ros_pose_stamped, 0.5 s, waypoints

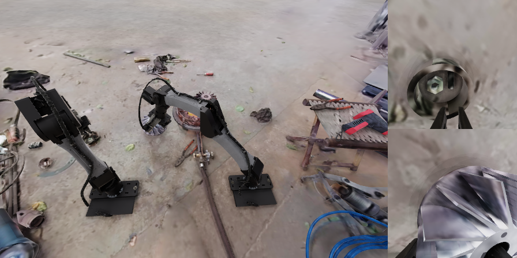R 333 136 78, 17 22 -96, 57 77 28, 73. L 291 506 67, 21 -6 -98, 55 -82 17, 15. Camera -256 0 715, 65 -7 -76, -7 -100 3
right_pose: {position: {x: 0.3332, y: 0.1363, z: 0.0776}, orientation: {x: 0.311, y: 0.940, z: 0.132, w: 0.048}}
right_gripper: {position: 0.0728}
left_pose: {position: {x: 0.2912, y: 0.5058, z: 0.0668}, orientation: {x: 0.949, y: 0.297, z: 0.092, w: 0.059}}
left_gripper: {position: 0.0154}

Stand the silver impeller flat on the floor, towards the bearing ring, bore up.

right_pose: {position: {x: 0.3344, y: 0.1469, z: 0.0589}, orientation: {x: 0.306, y: 0.937, z: 0.159, w: 0.052}}
right_gripper: {position: 0.0564}
left_gripper: {position: 0.0167}
